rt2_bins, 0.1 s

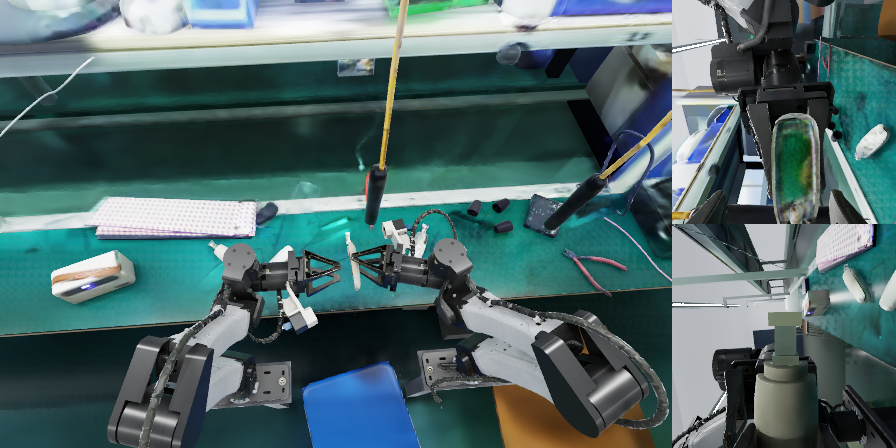R 202 -14 188, 28 96 -6, -8 -4 -100, 34. L 177 35 202, 0 -100 -1, -2 1 -100, 57. Camera -87 49 895, 47 -3 -88, -7 -100 0

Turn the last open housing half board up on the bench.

0 128 128 128 129 128 127 171 128 128 128 128 128 128 98
